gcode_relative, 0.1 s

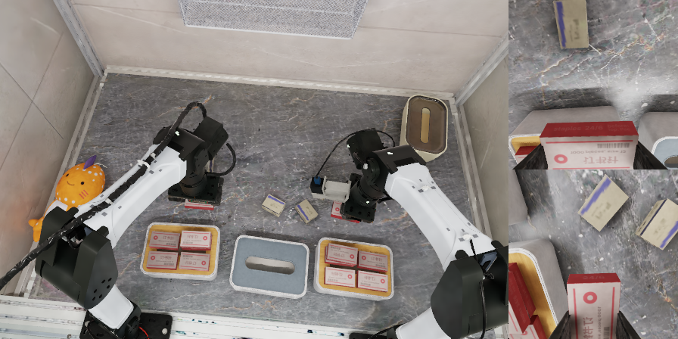R 295 -184 115, -1 10 -100, 98 -21 -3, 37. L 284 168 129, 1 1 -100, -1 -100 -1, 68. Camera -25 29 917, 45 2 -89, 9 -100 2

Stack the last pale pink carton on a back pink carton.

T1 G91 G1 X1.1 Y0.9 Z0.2 A0.0 B0.0 C0.0 S21.4
T2 G91 G1 X0.0 Y0.0 Z0.0 A0.0 B0.0 C0.0 S52.3
